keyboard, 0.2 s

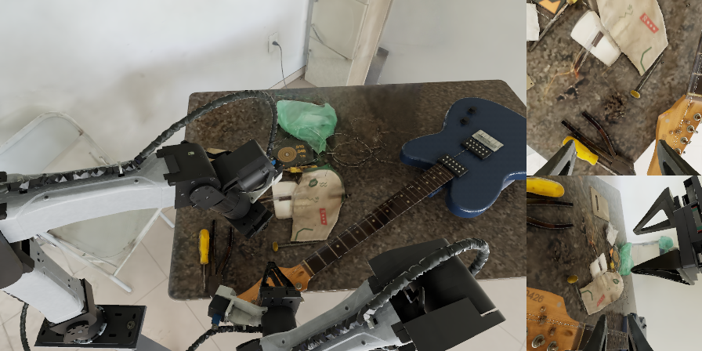R 14 582 198, -11 30 95, 15 -94 32, 20. L -25 573 317, 29 92 28, 69 0 -72, 74. Camera 737, 0 81 59, 100 0 0

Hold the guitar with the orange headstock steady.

R> a3 f21 s19 i2 q3 l3 x1 L> d18 f7 s13 e2 x1
